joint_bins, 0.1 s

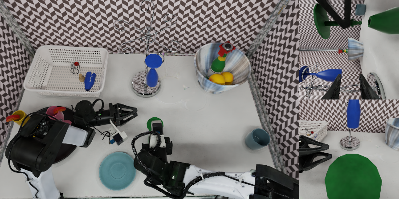R joints 69 86 39 9 60 32, 257 -43 141, 95 5 -31, 6 -100 3, 7. L joints -19 113 39 74 60 91, 335 36 129, 19 -98 -1, -1 1 -100, 35. Camera -12 4 851, 49 -4 -87, -2 -100 3

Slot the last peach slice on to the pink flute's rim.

128 128 128 128 128 128 0 128 128 128 128 128 128 97
